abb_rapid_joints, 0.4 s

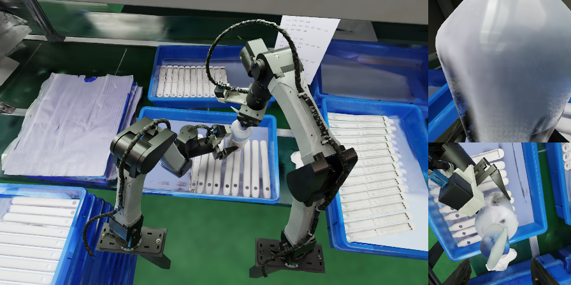R joints 26 108 123 -92 -1 -50, 335 -81 295, 19 13 -97, 96 -25 15, 63. L joints -28 118 38 74 36 15, 356 -52 137, 44 -90 -8, -89 -41 -20, 70. Camera -130 -13 874, 53 3 -85, 9 -100 2
T_ROB_R: MoveAbsJ [26.1,107.7,123.2,-92.4,-1.4,-49.6], vmax, fine, tool0;
T_ROB_R: g_MoveTo 62.8;
T_ROB_L: MoveAbsJ [-28.2,118.2,38.2,74.1,35.8,15.0], vmax, fine, tool0;
T_ROB_L: g_MoveTo 70.3;

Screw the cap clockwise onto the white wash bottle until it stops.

T_ROB_R: MoveAbsJ [26.4,108.6,123.0,-93.1,-1.1,-49.4], vmax, fine, tool0;
T_ROB_R: g_MoveTo 62.0;
T_ROB_L: g_MoveTo 30.5;
